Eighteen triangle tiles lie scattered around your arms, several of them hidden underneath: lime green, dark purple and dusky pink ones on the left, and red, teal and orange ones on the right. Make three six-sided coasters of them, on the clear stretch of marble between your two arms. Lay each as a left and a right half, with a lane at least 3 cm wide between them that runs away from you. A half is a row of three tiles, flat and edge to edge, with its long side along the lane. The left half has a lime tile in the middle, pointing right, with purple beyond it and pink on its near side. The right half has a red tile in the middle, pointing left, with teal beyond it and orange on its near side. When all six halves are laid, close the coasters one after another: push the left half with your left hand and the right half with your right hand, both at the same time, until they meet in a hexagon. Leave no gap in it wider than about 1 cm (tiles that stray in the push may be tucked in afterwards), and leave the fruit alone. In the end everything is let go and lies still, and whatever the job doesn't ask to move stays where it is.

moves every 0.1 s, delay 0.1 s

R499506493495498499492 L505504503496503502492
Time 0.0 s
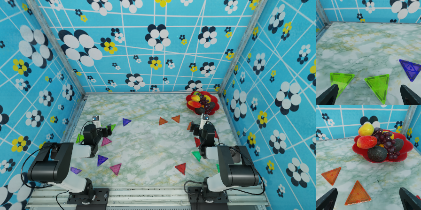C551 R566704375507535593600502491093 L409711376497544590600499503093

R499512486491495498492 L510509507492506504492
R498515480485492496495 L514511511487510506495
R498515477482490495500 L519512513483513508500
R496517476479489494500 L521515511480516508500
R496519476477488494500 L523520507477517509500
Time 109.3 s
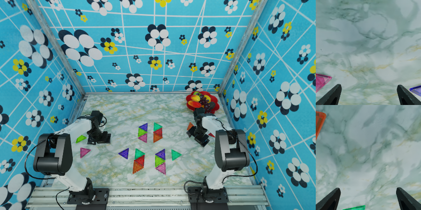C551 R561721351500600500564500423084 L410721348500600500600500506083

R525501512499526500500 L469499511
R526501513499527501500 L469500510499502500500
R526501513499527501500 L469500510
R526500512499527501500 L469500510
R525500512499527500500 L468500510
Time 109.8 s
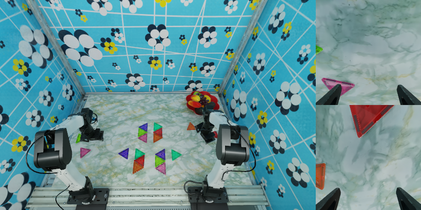C551 R572721357500600500535500406084 L397721353500600500600500506083

R524501512499527501500 L468500510499501500500
R525501511499527501500 L468500509
R525502511498527501500 L468500509
R525501511498527501500 L468500509
R525502511498527501500 L468501509
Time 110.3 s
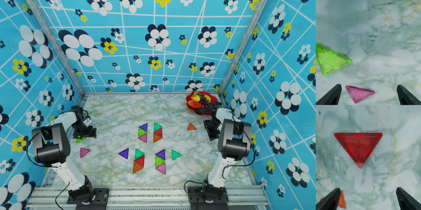C551 R584721363500600501504501400084 L385721358499600500600501507083

R523503509498526501500 L470501508
R516502504498520501500 L479501504
R512504503498518501500 L482503503498501499500
R510505503498516501500 L484504502
R511506504498515501500 L483505503
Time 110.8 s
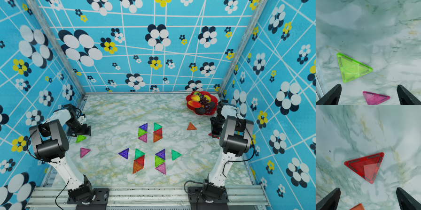C551 R591722367500600501479501402084 L376722362500600500600500506083

R510506503498514501500 L484505501
R506504500498510501500 L489503500
R503505499499509501500 L492504500
R501507499499508501500 L494506500
R502510499499509501500 L494509499
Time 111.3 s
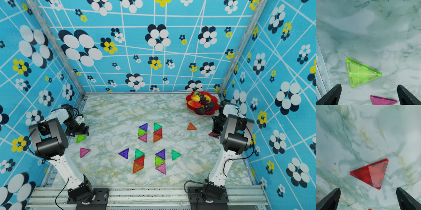C551 R594723369499600500468500405084 L373723363500600499600500506083

R502512499499509500500 L493510500
R502512500499509500500 L493510500
R501510499499506500500 L494508500
R500508497498505500500 L495505500
R500506497498503500500 L496504499
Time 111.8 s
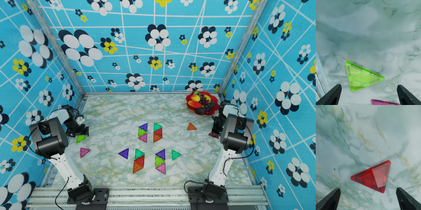C551 R595725370499600501462500408084 L372725363500600498600500506083

R500506496498503500500 L496504498
R500505496 L496504498
R500505496 L496504498
R500505496 L497504498
R500504497 L499503498
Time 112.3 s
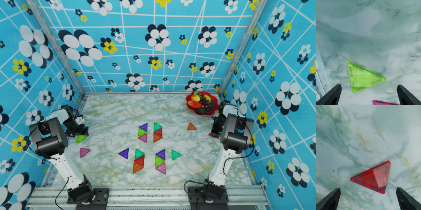C551 R595726370499600500460500408084 L371726362500600499600500506083

R500503497 L500502499
R500502497
R500502497
R500501498
hold
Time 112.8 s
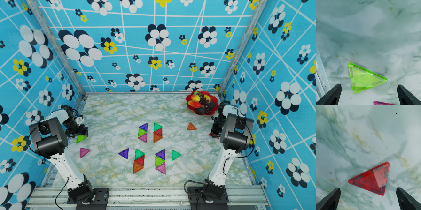C551 R595727369499600499459499409084 L371726362500600498600500506083

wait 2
R502502500500500500492 L501503498500499500493
R504505501500500500492 L500505497500498500493
R504505501500500500495 L500505497500498500495
R503507501 L499505500
R501506501 L499506501
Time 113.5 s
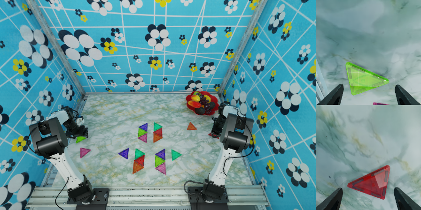C551 R596728369499600499458498409077 L371728361500600498600500507077

R501505501 L500506501
R500505501 L500505500
R500503501 L500503501
R500502500
hold
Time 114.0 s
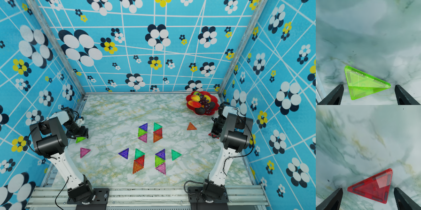C551 R596729369499600499458499409077 L371729362500600498600500507077

hold
hold
hold
R500500500500499500473 L501500500500499500473
R500500500500499500473 L500500500500500500473
R500500500500499500485 L500499500500500500486
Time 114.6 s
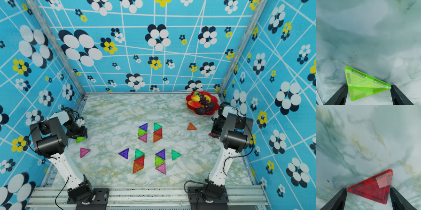C551 R596730369500600499458499409062 L371730362500600498600500508062

R500500500500499500489 L500499500500500500489
R500490500500499500489 L500489500500500500489
R500480500500499500489 L500480500500500500489
R497470498500495500490 L504470499
R494461497501491500490 L507460499
R485462493503484500490 L516461495
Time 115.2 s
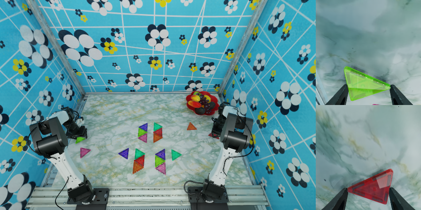C551 R595728367498600495462495408062 L372727360501600496600499508062

R477464488504479499490 L523465491503501501490
R471473483504476500490 L531476487503502501490
R466483480502474500490 L536487481
R466489481502473500490 L535492481
R468490483504473500490 L533492485
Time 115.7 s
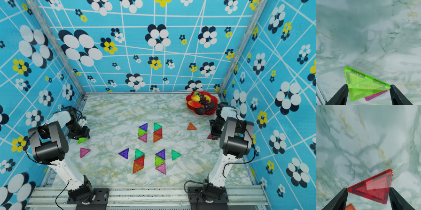C551 R586722359498600494488494401062 L383722353501600495600499507062

R469489486505473500490 L532490488504500501490
R470488488506473500490 L532491489505500501490
R470489489506474500490 L532491490505500501490
R469490487506474500490 L532492489504500501490
R469491486506474500490 L532493489504500501490
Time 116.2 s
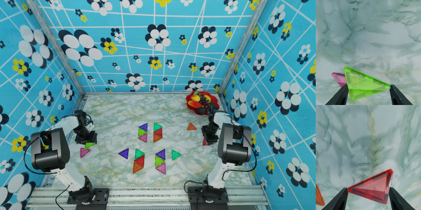C551 R574722350499600494522494403062 L396721346501600495600500505062

R469491486506474500490 L532493488504500501490
R469491487505474500490 L531493487504499500490
R469492487505474501490 L531493487504499500490
R469492486505474501490 L531494487504499500490
R470493484505475501490 L532494487503499500490
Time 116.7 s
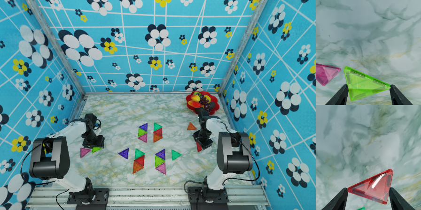C551 R562722341500600495553496415062 L409721339500600496600500502062

R469493484505475501490 L533495486503498500490
R469493485504475501490 L532495486503498500490
R469493484504475501490 L532495485503498500490
R469493484504475501490 L532495485503498500490
R469494482504475502490 L532496485503498500490
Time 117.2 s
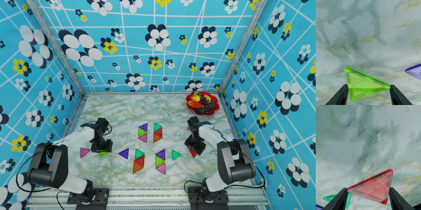C551 R549722333501600496578497438062 L422721333499600497600501500062

R469494483503476502490 L531497484502497500490
R469495482503476502490 L531498485502497499490
R468496482503476502490 L531498485503497499490
R468498481503476502490 L531499485503497499490
R470499483503478503490 L530499485503497499490
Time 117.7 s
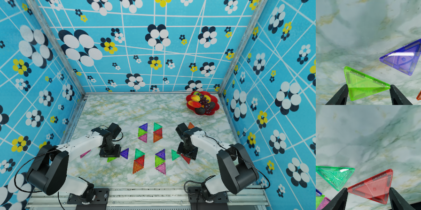C551 R538722324502600496594497467062 L435722326499600497600501499062

R478498490503484503490 L521498491502497499490
R482501493503487503490 L516502493502497499490
R483503496503488503490 L514505495502497499490
R483506495503487503490 L514507494
R485506496502489503490 L513507495
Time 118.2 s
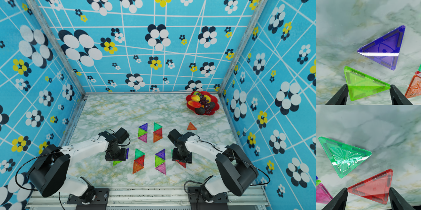C551 R531725319502600497599497487062 L442724322499600498600501500062

R489504498502492502490 L508505497
R492504500501494502490 L505505499
R493505501501494502490 L502506500
R495507501501493502490 L501508500
R495508501501493502490 L501508500
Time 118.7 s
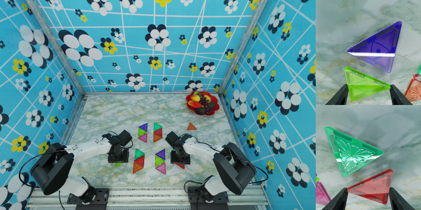C551 R530728318502600497600498495062 L444727321499600498600501502062

R494507501501493502490 L502508501
R494504502502495502490 L502505501
R494501502502496502490 L502502501
R494499501501497502490
R494499501501498502490
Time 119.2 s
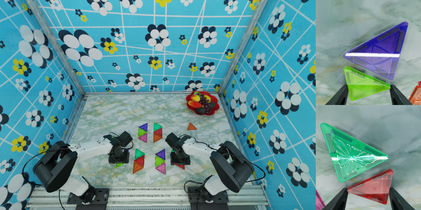C551 R530730318502600498600498500062 L444729322500600499600500502062

R495499501
R495498501
R496498500
R496498500
R497498500
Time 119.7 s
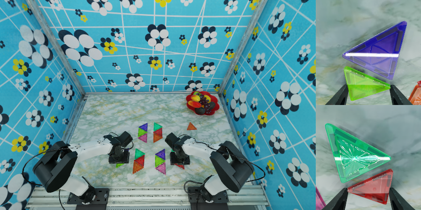C551 R529730318502600498600498502062 L445729322500600499600500502062

R497498501
R498498501
R498499501
R498499501
R498499501
R499499501
R499499501
R499499501
hold
R499499501
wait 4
R500499503500501500506 L499500503500502500506
R499499505 L499500506
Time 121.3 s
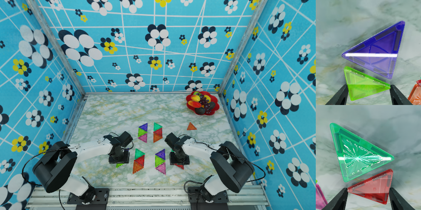C551 R529730318501600498600499502062 L445729322500600499600500501062

R499499506 L499499506
R499500507 L500499508
R500501508 L500499511
R501502506 L500499510
R501503504 L500500508
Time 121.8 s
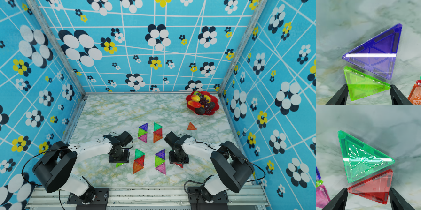C551 R528729321499600500600501501062 L445729323500600500600500500062

R502503501 L500501505
R502503501 L500501505
R502503501 L500501505
R502503501 L500501505
R502503501 L500501504
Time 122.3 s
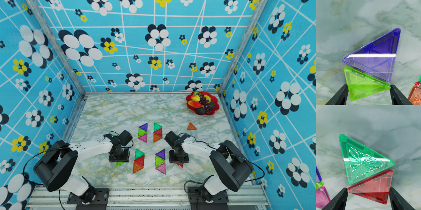C551 R528729321500600499600500502062 L445729324500600499600500499062

L500500502
hold
hold
hold
hold
R500500499500501500523 L499500500500500500523
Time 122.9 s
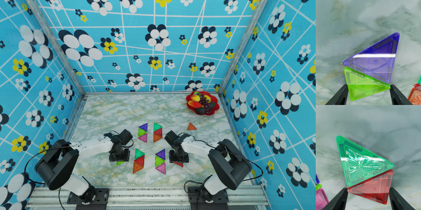C551 R528729321500600498600500502062 L445729324500600500600500499062

R500499499500501500523 L499499500500500500523
R500499499500501500515 L500499500500500500514
R500498499 L500498499
R500489500 L500489499
R499480500 L500480499
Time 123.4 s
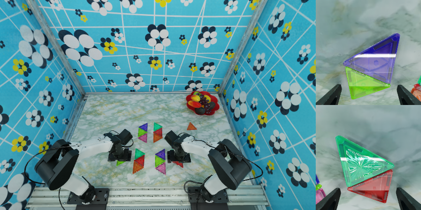C551 R528729321500600498600500502084 L445729324500600499600500499083

R503475508501496500500 L493474501500503500500
R508473514501491500500 L486472502500505500500
R514481520500484500500 L475480502500508501500
R517488523499478499500 L469488501499511501500
R518495525499473499500 L466495501499513501500
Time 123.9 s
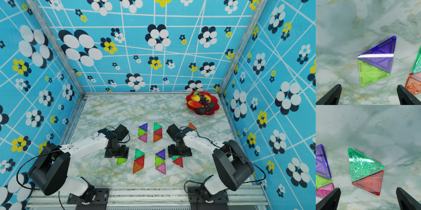C551 R530721329499600501600501510084 L439720327500600500600500496083

R517500526498470498500 L465500501499515501500
R516501526499468499500 L465503500499516501500
R515500528499468499500 L466505499499517501500
R515500529500468500500 L466504500499517501500
R515500529500468500500 L467504501500517500500
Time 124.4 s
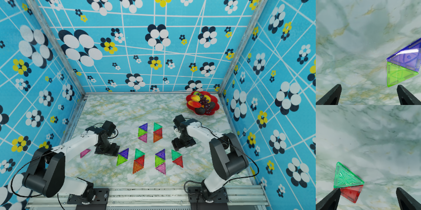C551 R537721342500600499591500541084 L425720330500600499599500483083

R516501528499468499500 L467503502500517500500
R515501528499468499500 L468503502500518500500
R515501528499468499500 L469503503500518500500
R516501527499469499500 L470503504500518500500
R516500527499469499500 L470503505500518500500
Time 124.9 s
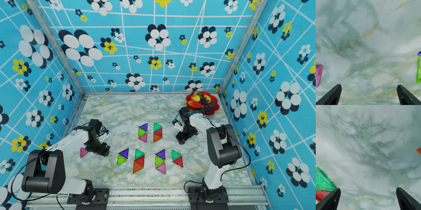C551 R543721355500600500572500569084 L411721332500600498595500469083

R516501527499469499500 L470502508501518500500
R516501526498469499500 L469500511502518500500
R516502525498469499500 L469499512502517500500
R516502525497469499500 L469499512502517500500
R516502524497469499500 L469500512502517500500
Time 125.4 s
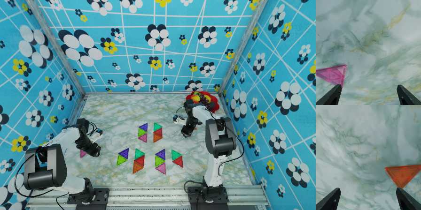C551 R550721369500600502545499589084 L398721334500600497589498455083

R516502524497470499500 L469501512502517500500
R515503521497471499500 L471501511502516500500
R510503511496477499500 L480501509502513500500
R508505507496480499500 L483502509502512500500
R507506505496482499500 L485503508502511500500
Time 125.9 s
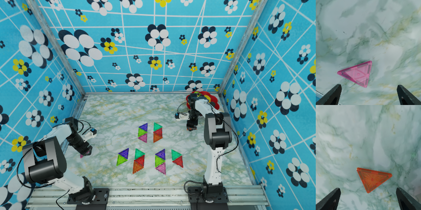C551 R555721380500600502517498599084 L387722337501600497582498442083

R508507507496484499500 L484504508502509500500
R508507506497486499500 L486504507502508501500
R506506502497490499500 L491502507502506501500
R503507498497491499500 L494504506502505501500
R502509497497492499500 L495506505502504501500
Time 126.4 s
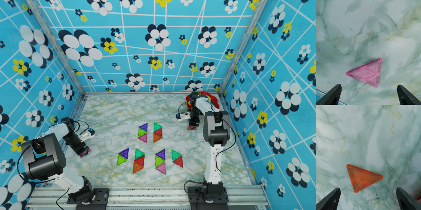C551 R557723384500600502502498600084 L383723338501600498577498436083

R502511497497492499500 L495508504502504501500
R503512498497492500500 L496510504501504500500
R503512499498493500500 L497510502501504500500
R502509499498495500500 L498509501
R501506499499496500500 L499505501
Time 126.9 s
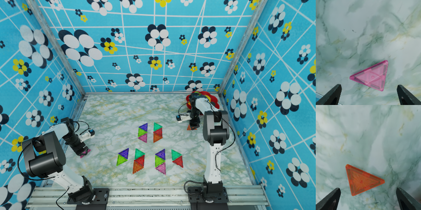C551 R558726384500600500494500600084 L381725340500600498574499433083

R500504498 L500504500
R500504498 L501504499
R500504497 L501504498
R500504497 L501504498
R500504497 L501504498
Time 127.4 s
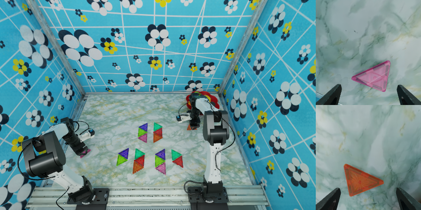C551 R558726385500600501492499600084 L381725340500600499573499432083

R500504496 L502504498
R500503497 L502503498
R500502497 L501502499
R500502497 L501500500
R500502497
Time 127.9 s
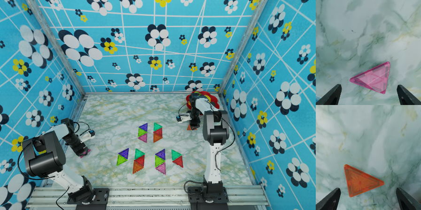C551 R558726384500600500492500600084 L381726339500600499573499432083

R500502497
R501504496498501500492 L500502500500499500493
R502506495499502500492 L498505500500499500493
R502506496499502500495 L498505500500499500495
R501506498 L499507499
R500504502 L499507500
R500504502 L500506500
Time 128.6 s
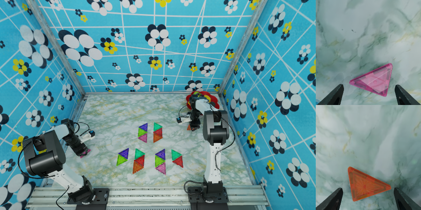C551 R558729383500600498492502600077 L380728339500600499574499432077

R500505501 L500505500
R500503502 L500503501
R500502502
hold
hold
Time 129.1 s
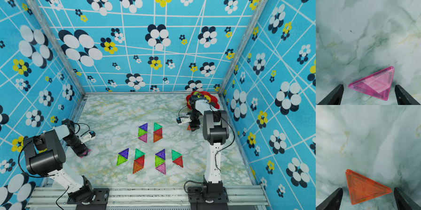C551 R558730383500600498492502600077 L380729339500600499574499432077

hold
hold
R500500501500502500473 L500501499500499500473
R500500500500501500473 L500500499500499500473
R500499500500501500485 L500499500500499500486
R500499500500501500489 L500499499500499500489
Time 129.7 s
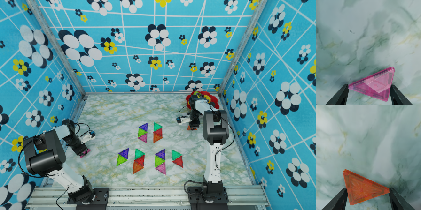C551 R558730383500600499493501600062 L380730339500600499574499432062

R500489500500501500489 L500490500500499500489
R500480500500500500489 L500480500500499500489
R499469496500504500490 L506471497500497500490
R497460494501509499490 L511464497501496500490
R491462482502516499490 L521468494502493501490
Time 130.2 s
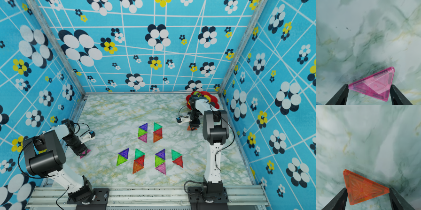C551 R558728381500600495497505600062 L381726338501600498575498434062

R486463472504520499490 L530477490501491501490
R483470463504523499490 L536487486500489500490
R479480462504524499490 L537495481499487499490
R484486479505518499490 L524496486499488500490
R485489480506519500490 L524495489500488500490
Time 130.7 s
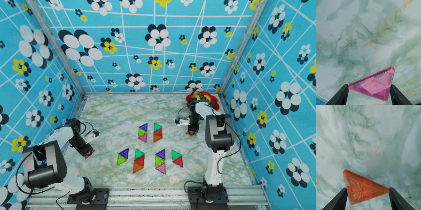C551 R553722366500600492523507597062 L394721333500600498581498441062

R485489479507521500490 L526495489501487500490
R487488482507516500490 L522496491501491500490
R484486482507518500490 L524495489501490500490
R482488480507520500490 L526496489501488500490
R486490482506516500490 L522496491501490500490
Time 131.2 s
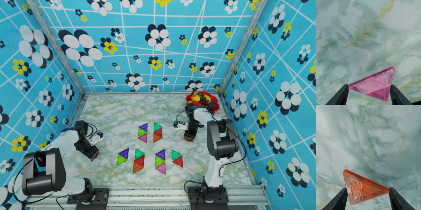C551 R549723356501600494544505590062 L403721329500600498587499450062

R484490479506518500490 L524496490501489500490
R484490478507521500490 L526496489501487500490
R486491482506516500490 L522496490501490500490
R485490479506518500490 L523496489501489500490
R484491477506521501490 L526496488501487500490
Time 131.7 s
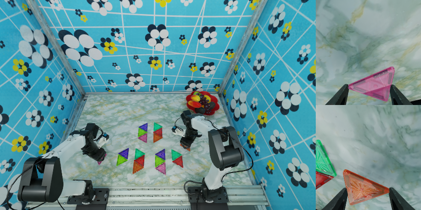C551 R544722345501600495562504578062 L412721326500600499591499459062

R488492480505516501490 L521497490501490500490
R486492479505518501490 L523497489501489500490
R484493477505521501490 L524498488501487500490
R486494480504516501490 L520498489500490501490
R484493477504518501490 L522498489501488501490
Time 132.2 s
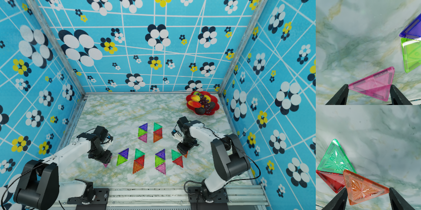C551 R539723332502600495577502564062 L423722321500600498594500466062

R483493475505522501490 L524498489501486500490
R486494479504517501490 L519498490501489500490
R485493476504519501490 L521498490501488500490
R485494474504522501490 L525498490502486500490
R488495478504518501490 L521497492502490500490
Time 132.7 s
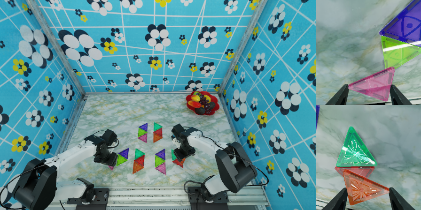C551 R534722322502600496589500545062 L431722317500600498597500477062

R487496477504519501490 L521499492502488500490
R487498479504520502490 L520500493501487500490
R488499478504518502490 L521500493501489500490
R488503483504518502490 L519503495501489500490
R489505490504518502490 L518505498502489500490
